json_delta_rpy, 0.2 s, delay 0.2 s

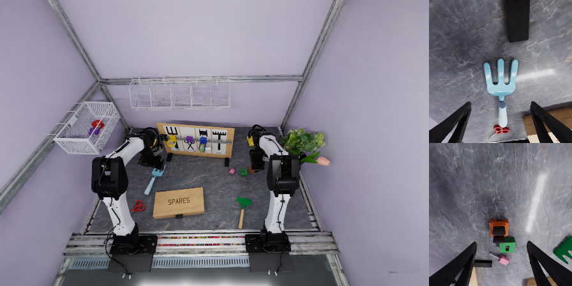R 383 -298 59, -1 1 -100, -100 0 1, 78. L 378 280 62, 0 1 -100, -26 -96 -1, 92. Camera -120 -66 886, 63 0 -77, -1 -100 -1

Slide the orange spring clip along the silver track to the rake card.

{"right": {"position": {"x": 0.9, "y": -0.1, "z": -11.4}, "grip": 0.83}, "left": {"position": {"x": 0.5, "y": 0.0, "z": -8.4}, "grip": 0.98}}
